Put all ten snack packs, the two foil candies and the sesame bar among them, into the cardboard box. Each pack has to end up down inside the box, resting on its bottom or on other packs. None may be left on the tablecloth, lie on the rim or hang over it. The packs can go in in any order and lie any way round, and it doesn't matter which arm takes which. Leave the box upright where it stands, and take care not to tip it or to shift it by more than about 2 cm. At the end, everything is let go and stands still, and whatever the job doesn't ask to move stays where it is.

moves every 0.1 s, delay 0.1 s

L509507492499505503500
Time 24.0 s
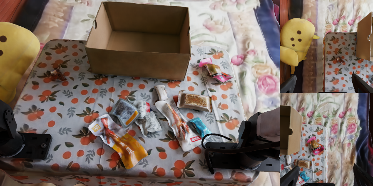C554 R582568365502589546600500495092 L406567375504588546600499493091

L519515485498511506500
L526518478498516509500
L527515476500519511500
L517508482501515509500
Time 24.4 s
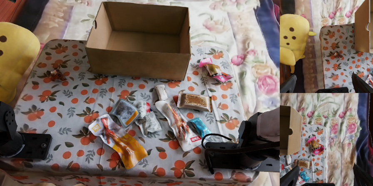C554 R582568365502589546600500495092 L413574370506591541598502481091

L516510483500516510500
L519514482499518511500
L524517479499522512500
L523516478500523512500
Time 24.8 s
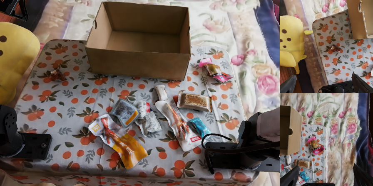C554 R582568365502589546600500495092 L421580363505593536592509463091

L522516479500523512495
L522516480499523511495
L521516481499522511500
L521517481499522510500
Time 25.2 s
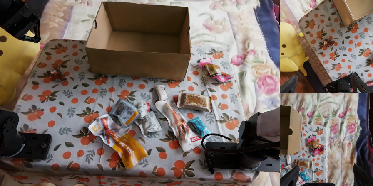C554 R582568365502589546600500495092 L430586355504595531578516440087

L520516481499523509500
L520516481499523509500
L521516482499523508500
L522516482499523507500
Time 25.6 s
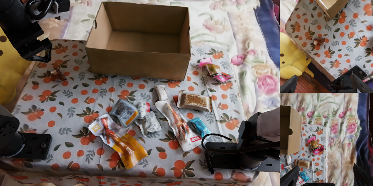C554 R582568365502589546600500495092 L438593348502597525558520421087

L522516483499524507500
L523517483498524507500
L523519483497524507495
L523520483497524506500
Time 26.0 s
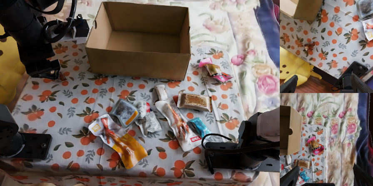C554 R582568365502589546600500495092 L446599341501598521534520408086

L524520482497525506500
L524519481496525505500
L525520480495525505500
L525520479495526504500
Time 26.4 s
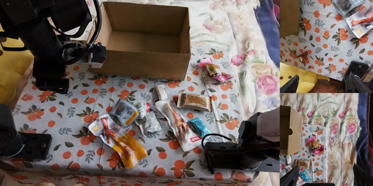C554 R582568365502589546600500495092 L454606334499598517506517402082

L526521477495526504500
L526521476494527504500
L527522475493527503500
L527522475493527503500
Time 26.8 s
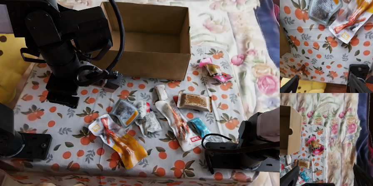C554 R582568365502589546600500495092 L462612328499599514482513403082

L527523473493527503500
L528524472493527502500
L527523473493526502495
L523521475493524502495
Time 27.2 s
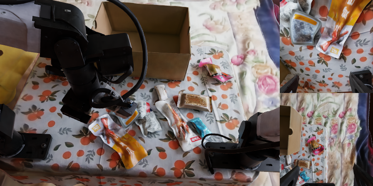C554 R582568365502589546600500495092 L472619320498600509457507410081

L520517478494521501500
L519512481495517500500
L517509484495514499500
L517506486496512498500
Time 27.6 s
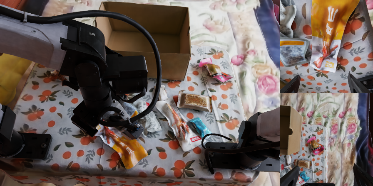C554 R582568365502589546600500495092 L476626314496600505441501419078

L517503488496510497500
L516502489497509497500
L516501490497508497500
L517500490497508497500
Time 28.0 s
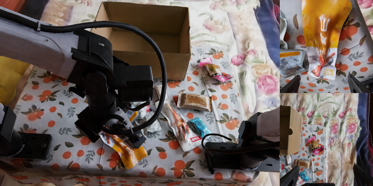C554 R582568365502589546600500495092 L478629312495600503435499424078

L517499491497508496500
L518498491497507496500
L515497493497506496500
L513496494498505496500
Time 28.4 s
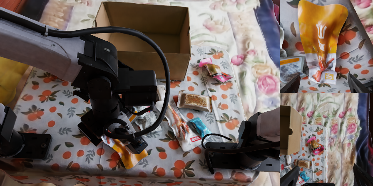C554 R582568365502589546600500495092 L480630310495600502432498427078

L512495495498504496500
L512495495498503496500
L512495495498503496500
L512495495498503496500
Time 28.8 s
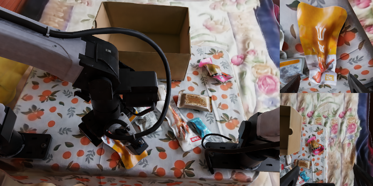C554 R582568365502589546600500495092 L481630310495600502431498428078

L509496496498503497500
L505498498
L502500499
hold
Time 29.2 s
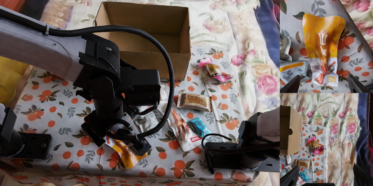C554 R582568365502589546600500495092 L483629309498600500429498430078

hold
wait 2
R494506496499499499500 L502507498
R489512492498497499500 L503515495
R485515489498496498500 L500522495
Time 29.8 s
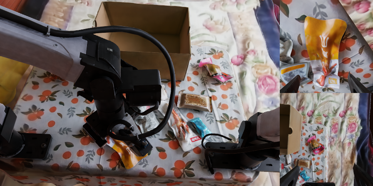C554 R582570364502590544600500496092 L485630309500600500428500430078

R484511488499496497500 L493526497500498503500
R484511487499497497500 L487527498500498505500
R485512488499497497500 L486525499500498506500
R485513488499497497500 L486520499500498505500
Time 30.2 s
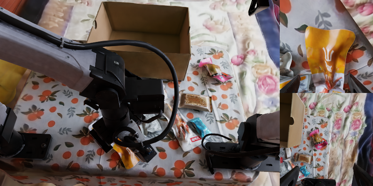C554 R576576360500592539600498503092 L487636308502600500427501431078

R485512489499497497500 L487518499500498504500
R485512489499497497500 L487515499500498504500
R486513489499497497500 L486514499500498504500
R486513489499497497500 L486512499500498505495
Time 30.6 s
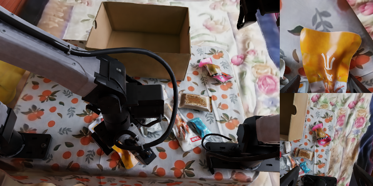C554 R570582356500594535599496510092 L487639308502600500427501431078

R486513489499497497500 L486510499500498505495
R486513489499497497495 L487508499500498504494
R486513489499497497495 L488507499500498504494
R486513490499497497500 L488507500500498504494
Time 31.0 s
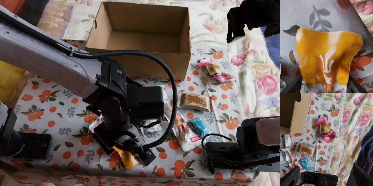C554 R564588352501595530598494517089 L487640308501600500427500431070

R486513490499497498500 L488507500500498503494
R486514490498497498500 L490506500500498503494
R485514490498497498500 L491505500501498502494
R485514490498496498500 L492505501501498502494
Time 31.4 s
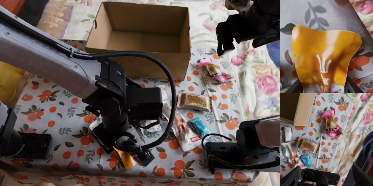C554 R559594347502597525597492524088 L486641307500600499428499431062

R485514490499496498500 L492504501501499502494
R485514490499496499500 L492505502501499502494
R485514490499497499500 L493504502501499502494
R485514490498497499495 L493504502501499502494
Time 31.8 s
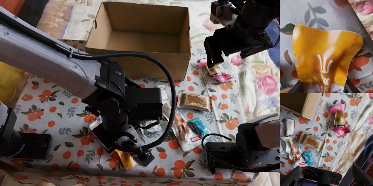C554 R553600343502598520595492531088 L486641307500600499428499430056

R485514490498496499495 L492505502501499502495
R485515490498496499500 L492505502501499502507
R484516490497496499500 L493504502
R484517490497496499500 L493504502
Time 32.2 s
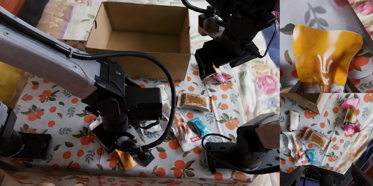C554 R548606339502599515592492539084 L486641307500600499428499430056

R484517490497496499500 L493504502
R483517489497496499500 L493500502
R483517489496496500500 L493495502
R483518488496497500500 L493483502
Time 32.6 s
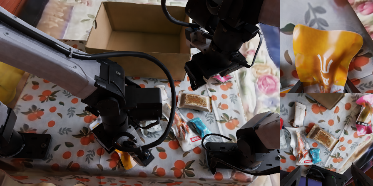C554 R543611336503599512589492545084 L486641307500600499428499430056

R482518488496497500500 L495471502
R482516488496497501500 L503457502501497498500
R484515488496497501500 L514445503502496493500
R486512490497498501500 L517447503502495491500
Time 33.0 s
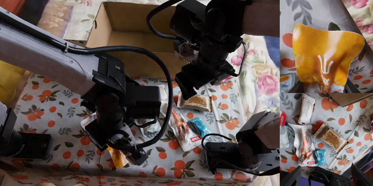C554 R538617333504600508586492550084 L481635307491600498429492430056

R486512490497498501495 L514449503502493492500
R486513490497498501495 L511448503502491493500
R487512490497498501500 L511451503502491493500
R487512490496498501500 L511448503502490492500
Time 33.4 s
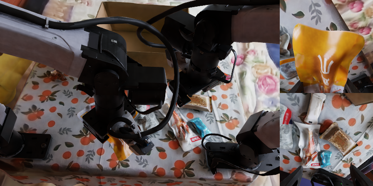C554 R534621330504600506584494554080 L482622307492600499434493425056

R487512490497498501500 L509449503502489493500
R487512490497498501500 L509451503502490493500
R491508492 L508463503502492492500
R492506494498500501500 L506467503502494493500
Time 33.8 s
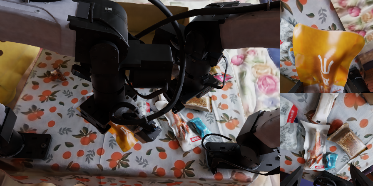C554 R531624328504600503582495557080 L484611307493600499441495419056

R492506494498500501500 L504469503502494495500
R492507494 L505468503502495494500
R493506494498499501500 L506472503502496494500
R494505495 L504476503502496495500
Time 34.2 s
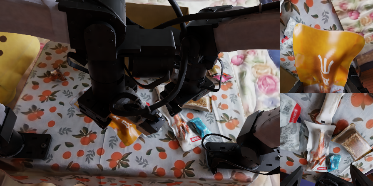C554 R529626326504600502582496558080 L484604307494600499445496417056

R495504495 L504477503502497495500
R495504495 L503479503502497496500
R494504496499500501500 L503479502502497496500
R494504496 L503480502502497496500
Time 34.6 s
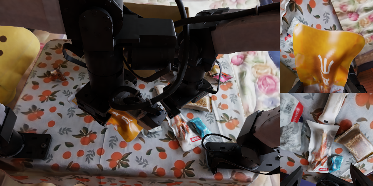C554 R528627326504600501581496558080 L484600307495600499448496415056

R495504496498499501500 L504484503502498496500
R496502497 L503487503502499496500
R497502497 L502489503501499497500
R497501498 L502490503501499497500
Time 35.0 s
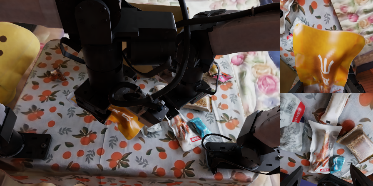C554 R528628325504600500581497558080 L484598307496600499449497414056

R497501498 L502490503502500497500
R498501498 L503490503502500497500
R499501499 L502491502
L501494502
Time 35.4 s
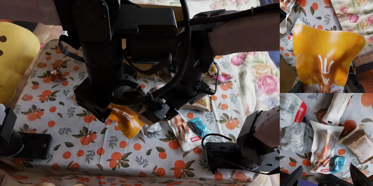C554 R527628325503600500581498559080 L485597307497600499449498414056

L500497501
L499498501
L500498500
L500498500
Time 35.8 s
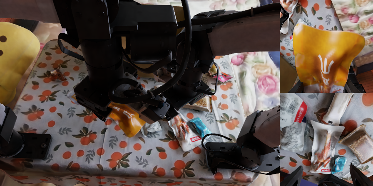C554 R527628325503600500581498559080 L485596307498600500449499414055

L500498500
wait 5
R500508499501500499500 L490497511500499499500
R500517497 L480496522
R502517496 L478497523
R503515497 L474502527500500502500
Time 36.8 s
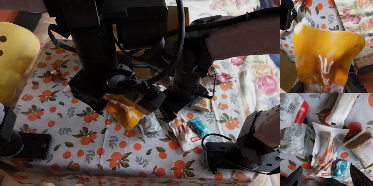C554 R527632324503600500580498560080 L482592312503600500451502413055

R502513500 L473506530500501503500
R502514500501502498500 L469507534500501502500
R502510500 L476506524499503502500
R502508500 L479506525499504502500
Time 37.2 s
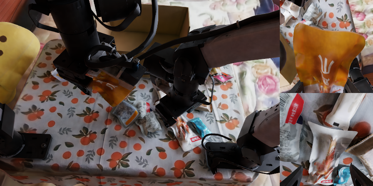C554 R527636323503600499580498560080 L475591321504600502454503411055

R502508502 L480507530499503503500
R502509502 L478507536499502503500
R502506501 L483507524499503503500
R502505502 L491507525499504503500
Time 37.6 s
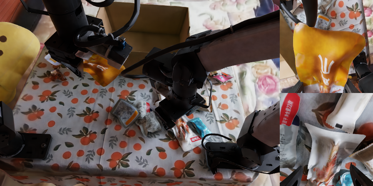C554 R527639323503600499580498560080 L470590332505600503456505410055

R501505502 L496506532499503503500
R502506502 L498505542499502503500
R503504502 L501507532498503503500
R502503502 L507509530498503503500
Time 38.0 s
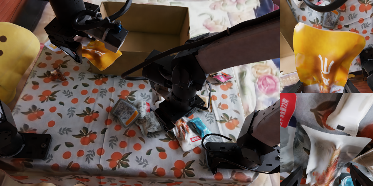C554 R527641323503600499580498560079 L468589343505600505457506410055

R502504502 L513507533499503502500
R503505502 L517508541499501501500
R503505502 L512510531
R504505502501502498495 L514510530499501501500
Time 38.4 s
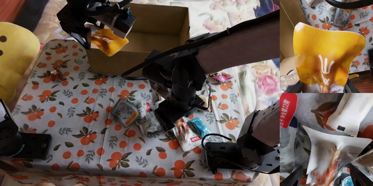C554 R527641323502600499580498560079 L473589354505600505457507410055

R504505502501502498495 L519509534500500500500
R505505502502502498493 L523510540500499499500
R506505502502502497493 L516513531
R506505501501502497493 L516514531499500500500
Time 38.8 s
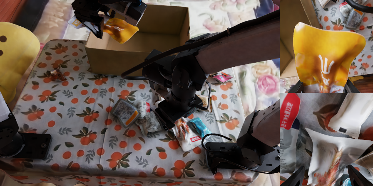C554 R526641324501600500580499560070 L479589364507599508459510409055

R506505501501502497493 L519513534500500499500
R507505501501502497493 L523514540501499499500
R507505500501502497493 L516517530
R507505500500502496493 L514524529498500501500
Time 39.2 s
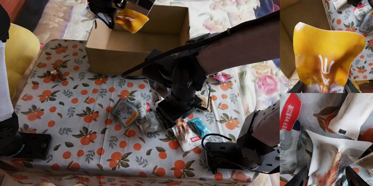C554 R526641324501600500580499560063 L485589372510599511460514409055

R507505500500502496493 L515528532499499501500
R507505500500502496493 L518534537
R507505500500502496493 L513531528
R508505500500502496493 L509538522496499503500
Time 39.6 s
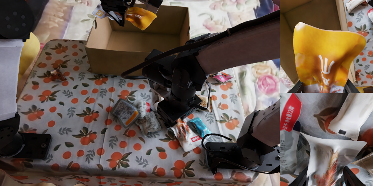C554 R526641324501600501580499560055 L491593381511599512462515409055

R508505500500502496493 L508543520495499503500
R508505500500502496495 L508551520494499504500
R508505500500502496495 L504545515494499504500
R508505500500502496507 L501547510492499506500
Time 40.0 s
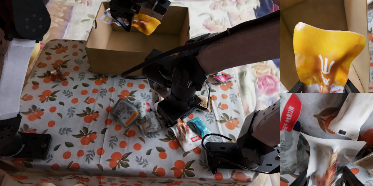C554 R526641324501600501580499560053 L494603386509599511462513408055

R508505500500502496500 L499550506491498507500
R508505500500502496500 L498561505489498509500
R508505500500502496500 L497552504490498507500
R508505500500502496500 L497551503492498505500
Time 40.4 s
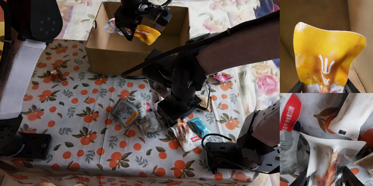C554 R526641324501600501580499560053 L495613387503600505462505408055

R508505500500502496500 L496553503494498504500
R508505500500502496500 L493557499493498505500
R508505500500502496500 L491558497492498505500
R507505500500502496500 L491558497493498505500
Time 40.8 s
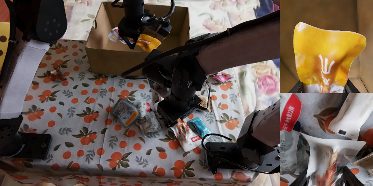C554 R526641324501600501580499560053 L496623388502600504462505408055

R508505500500502496500 L490554496493498505500
R508505500500502496500 L489549495493498505500
R508505500500502496500 L490539495494498504519
R508505500500502496500 L490532495494498504519
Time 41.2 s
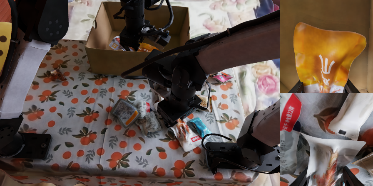C554 R526641324501600501580499560053 L496633388502600503462504407064

R508505500500502496500 L490528495494498504510
R508505500500502496500 L490526496494498504500
R508505500500502496500 L490526496494498504500
R508505500500502496500 L490526496494499504500
